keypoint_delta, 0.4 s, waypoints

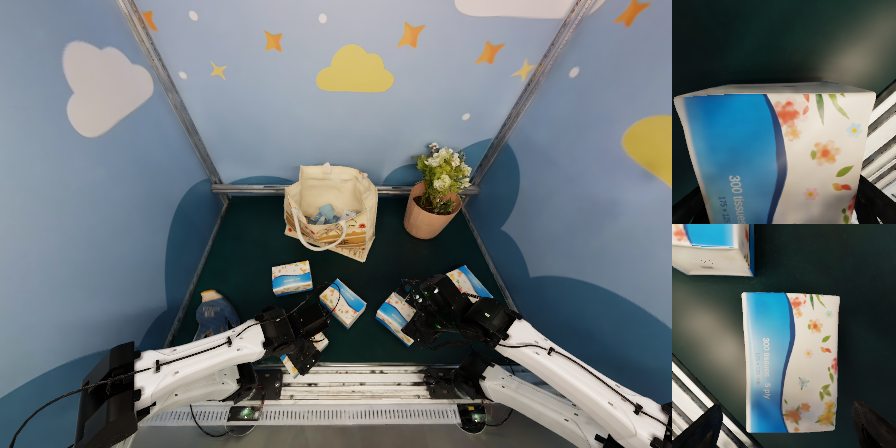R 237 687 205, -28 92 26, 67 0 74, 94. L -90 737 140, 11 99 8, 67 -2 -74, 94. Camera 798, 1 77 63, 100 -1 0

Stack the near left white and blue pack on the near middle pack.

R500500500497499497503499504 L502514503499503499492498506
